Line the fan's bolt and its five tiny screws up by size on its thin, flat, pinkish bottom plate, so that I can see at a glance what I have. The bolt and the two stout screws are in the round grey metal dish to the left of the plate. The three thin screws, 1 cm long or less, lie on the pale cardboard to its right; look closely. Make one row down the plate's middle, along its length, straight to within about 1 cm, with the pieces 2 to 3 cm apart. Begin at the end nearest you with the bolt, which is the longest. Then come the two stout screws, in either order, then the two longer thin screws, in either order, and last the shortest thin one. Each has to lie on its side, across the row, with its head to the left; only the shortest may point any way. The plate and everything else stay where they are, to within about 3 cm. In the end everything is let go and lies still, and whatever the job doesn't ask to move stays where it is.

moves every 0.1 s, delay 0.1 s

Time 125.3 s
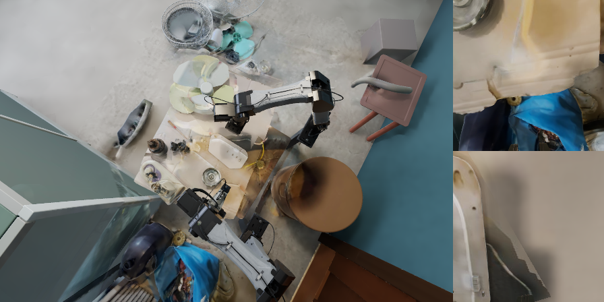C580 R509721314494600496556506582002 L485703227500600499582499443016

R473499464496562498499
R473501464497562498499
R475504467498560497499
R476507469500557497499
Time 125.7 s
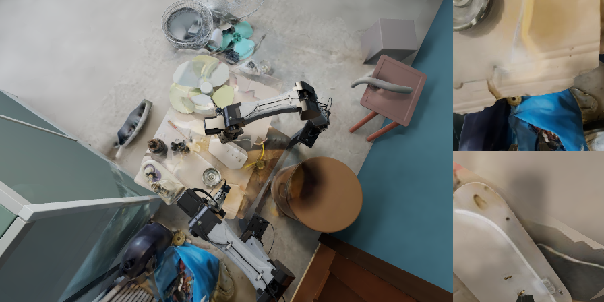C580 R501722303496600496593505537002 L485703227500600499582499443016

R480513475501551498499
R485520481502545498499
R491521490502532499499
R493520495503521500499
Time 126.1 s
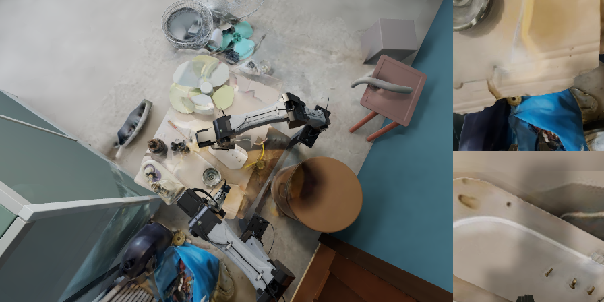C580 R496729296499600497599500488002 L485703227500600499582499443016

R495513497503512502499
R500513498503506500499
R504511499504502498499
R504508499504500499499
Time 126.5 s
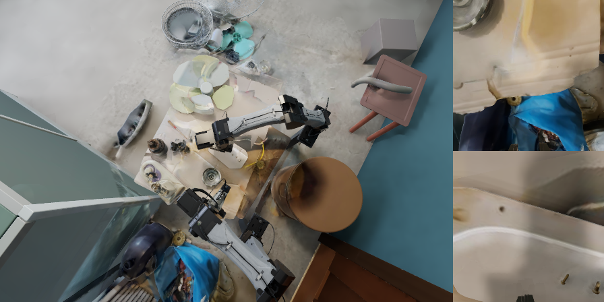C580 R493732295497600496596502474002 L485703227500600499582499443016

R503507499504499499499
R503506499504499499499
R503505499504498499499
R503505499504498499499
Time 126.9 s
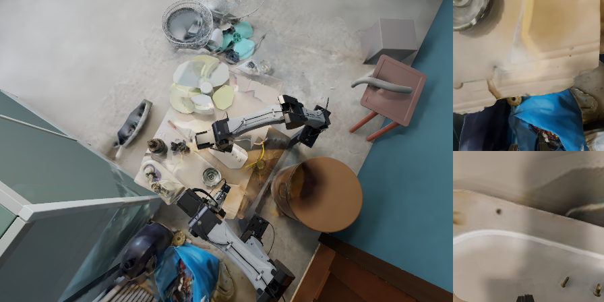C580 R494732295497600496596501473002 L485703227500600499582499443016

R503505499504498499499
R503505499504498499499
R503505499504498499499
R503505499504498499499
R503505500504498499499
R502504501503499499499
R501503502
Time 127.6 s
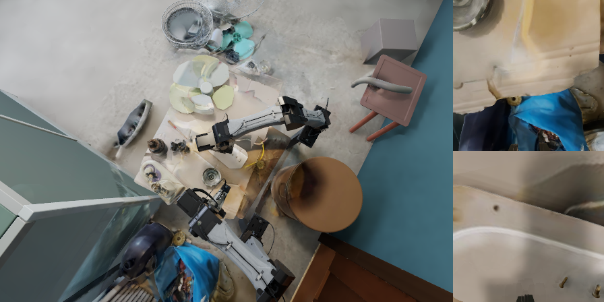C580 R494733294498600498597502474002 L485703227500600499582499443016

R501502502
R501501502
R501501502
R501501502
R501501501
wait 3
R500501501
hold
R504505499499500497499
